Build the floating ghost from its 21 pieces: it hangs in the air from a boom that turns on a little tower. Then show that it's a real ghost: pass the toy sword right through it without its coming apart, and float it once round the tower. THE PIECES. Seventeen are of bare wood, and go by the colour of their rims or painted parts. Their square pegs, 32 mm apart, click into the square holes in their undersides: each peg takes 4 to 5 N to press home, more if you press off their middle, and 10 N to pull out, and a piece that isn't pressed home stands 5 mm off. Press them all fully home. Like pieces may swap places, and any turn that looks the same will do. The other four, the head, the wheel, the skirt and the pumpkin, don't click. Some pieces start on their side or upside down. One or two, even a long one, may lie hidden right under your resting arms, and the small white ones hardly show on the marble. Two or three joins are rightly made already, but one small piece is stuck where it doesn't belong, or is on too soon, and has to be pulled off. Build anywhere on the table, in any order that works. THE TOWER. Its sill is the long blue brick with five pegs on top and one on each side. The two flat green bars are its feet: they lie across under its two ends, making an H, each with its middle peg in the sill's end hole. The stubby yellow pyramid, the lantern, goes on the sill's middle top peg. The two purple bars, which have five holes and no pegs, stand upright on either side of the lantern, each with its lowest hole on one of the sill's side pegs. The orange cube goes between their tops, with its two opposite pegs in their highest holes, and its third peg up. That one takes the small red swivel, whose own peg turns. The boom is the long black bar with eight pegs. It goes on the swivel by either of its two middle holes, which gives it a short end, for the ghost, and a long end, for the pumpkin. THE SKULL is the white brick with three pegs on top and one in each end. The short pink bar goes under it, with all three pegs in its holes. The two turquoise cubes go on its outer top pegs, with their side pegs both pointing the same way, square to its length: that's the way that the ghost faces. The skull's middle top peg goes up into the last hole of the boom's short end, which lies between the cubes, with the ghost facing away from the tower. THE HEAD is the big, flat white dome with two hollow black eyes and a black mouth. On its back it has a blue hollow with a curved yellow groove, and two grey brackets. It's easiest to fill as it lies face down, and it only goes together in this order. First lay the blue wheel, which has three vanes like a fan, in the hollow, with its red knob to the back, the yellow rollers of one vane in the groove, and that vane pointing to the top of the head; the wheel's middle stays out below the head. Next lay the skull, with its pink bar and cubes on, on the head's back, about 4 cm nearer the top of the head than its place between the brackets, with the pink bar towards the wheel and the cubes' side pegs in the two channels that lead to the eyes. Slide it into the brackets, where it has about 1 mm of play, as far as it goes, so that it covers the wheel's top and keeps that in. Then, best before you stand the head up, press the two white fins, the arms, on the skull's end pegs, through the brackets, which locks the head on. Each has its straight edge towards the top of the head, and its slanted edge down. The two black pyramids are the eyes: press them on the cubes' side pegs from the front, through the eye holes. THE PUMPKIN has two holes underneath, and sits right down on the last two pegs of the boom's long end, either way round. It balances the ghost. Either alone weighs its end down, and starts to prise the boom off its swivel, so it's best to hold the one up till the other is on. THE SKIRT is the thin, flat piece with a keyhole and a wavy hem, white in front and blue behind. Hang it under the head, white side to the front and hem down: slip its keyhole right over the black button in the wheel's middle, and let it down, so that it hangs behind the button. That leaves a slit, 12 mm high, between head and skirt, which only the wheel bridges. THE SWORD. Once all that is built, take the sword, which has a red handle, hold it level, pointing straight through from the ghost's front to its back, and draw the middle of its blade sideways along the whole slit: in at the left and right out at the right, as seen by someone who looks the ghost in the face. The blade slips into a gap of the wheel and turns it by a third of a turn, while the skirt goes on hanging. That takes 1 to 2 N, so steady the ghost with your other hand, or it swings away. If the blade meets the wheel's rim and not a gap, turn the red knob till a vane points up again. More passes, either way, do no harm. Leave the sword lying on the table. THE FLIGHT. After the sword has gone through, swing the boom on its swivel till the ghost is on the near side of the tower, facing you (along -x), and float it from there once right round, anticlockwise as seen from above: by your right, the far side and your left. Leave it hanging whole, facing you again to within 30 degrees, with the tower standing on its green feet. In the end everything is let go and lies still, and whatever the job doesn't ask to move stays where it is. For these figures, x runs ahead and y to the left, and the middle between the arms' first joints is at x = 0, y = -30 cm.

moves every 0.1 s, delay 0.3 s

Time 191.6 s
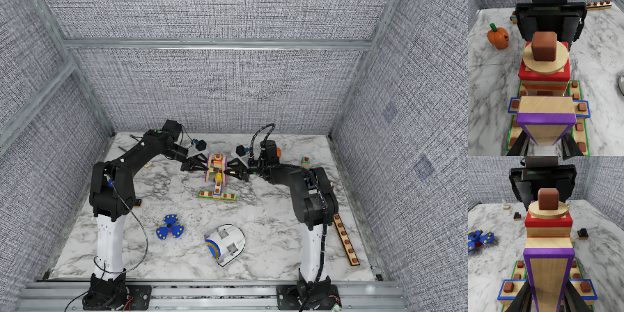C550 R491688388403521510511500599030 L475686389583556498495503400031

L496507508499493505490
L495509506499494505490
L495509505500495505490
L495509505501495505490
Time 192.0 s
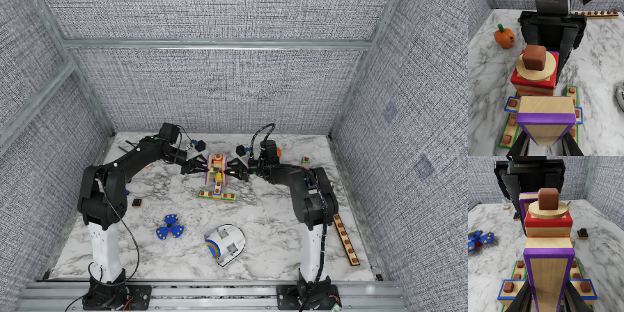C550 R491688388403521510511500599030 L476684387584555504504501400031

L495509505501496505490
L495509504501496505490
L495509504500496505490
L495509504500496505490
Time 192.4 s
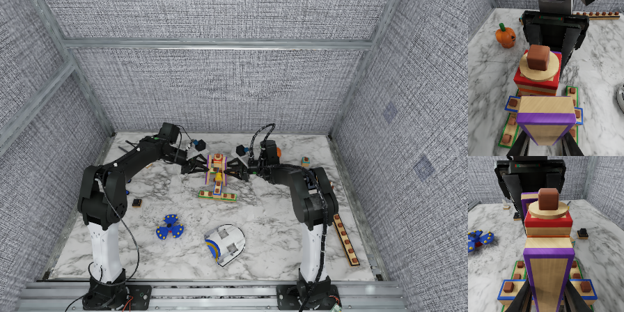C550 R491688388403521510511500599030 L476684387584555505505500400031

L494506503500497504490
L492504503500498502490
L491503502
L491501502500499501490
L493503502500498502490
L494505503500497503490
L494507504499496504490
L494509504499495505490
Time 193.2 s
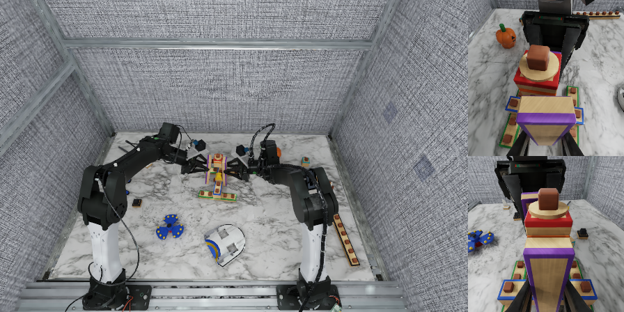C550 R491688388403521510511500599030 L476684387584555505505501400031

L493509505500495505490
L492509505500495505490
L492509505500495505490
L492509505500495505490
L492509505500495505490
